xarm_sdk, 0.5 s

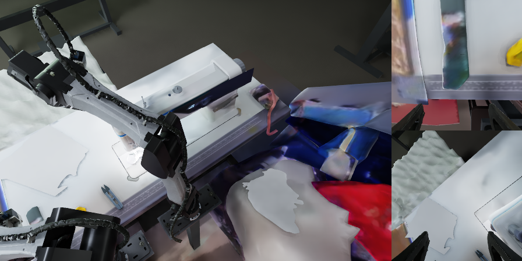R 365 -23 323, 62 -17 -77, -57 -77 -29, 72. L 147 297 90, 21 4 -98, -2 -100 -5, 80. Camera -210 -33 862, 45 -30 -84, -58 -81 -2
right.set_servo_cartesian([365.3, -23.1, 323.5, -159.0, -34.7, -49.0])
right.set_gripper_position(660)
left.set_servo_cartesian([147.2, 296.6, 90.5, -177.2, -12.1, -1.8])
left.set_gripper_position(726)

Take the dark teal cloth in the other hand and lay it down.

right.set_servo_cartesian([365.2, -23.1, 323.5, -159.0, -34.6, -49.0])
left.set_servo_cartesian([149.7, 296.9, 117.2, -177.3, -12.6, -1.8])
left.set_gripper_position(732)
